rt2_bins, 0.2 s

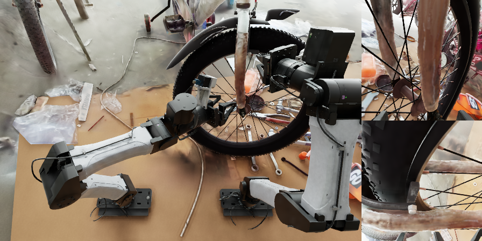R 259 -183 458, 85 27 -46, -41 -22 -89, 26. L 229 -112 319, 57 -82 -10, -72 -55 41, 65. Camera -176 40 843, 54 -2 -84, 0 -100 2

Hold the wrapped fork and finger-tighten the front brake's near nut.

0 128 128 128 128 128 129 189 128 128 128 128 127 129 83
